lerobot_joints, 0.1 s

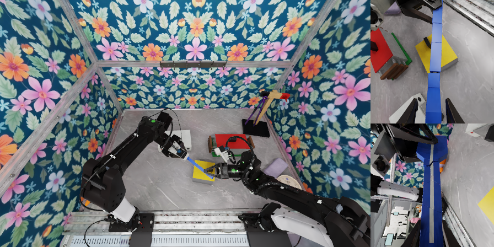R joints 32 66 19 32 -53 59, 180 -37 186, 7 98 -17, 29 -18 -94, 25. L joints -23 95 82 -66 42 110, 264 75 193, -15 -65 -74, -73 58 -36, 38. Camera -44 63 804, 63 0 -77, 0 -100 0
{"right_j1.pos": 32.1, "right_j2.pos": 65.7, "right_j3.pos": 19.0, "right_j4.pos": 32.3, "right_j5.pos": -52.7, "right_j6.pos": 59.2, "right_grip.pos": 27, "left_j1.pos": -23.0, "left_j2.pos": 95.0, "left_j3.pos": 81.6, "left_j4.pos": -66.4, "left_j5.pos": 41.7, "left_j6.pos": 109.7, "left_grip.pos": 41}

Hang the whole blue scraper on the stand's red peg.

{"right_j1.pos": 32.1, "right_j2.pos": 65.7, "right_j3.pos": 18.9, "right_j4.pos": 32.2, "right_j5.pos": -52.7, "right_j6.pos": 59.2, "right_grip.pos": 0, "left_j1.pos": -23.4, "left_j2.pos": 95.1, "left_j3.pos": 81.4, "left_j4.pos": -66.6, "left_j5.pos": 41.9, "left_j6.pos": 109.6, "left_grip.pos": 0}
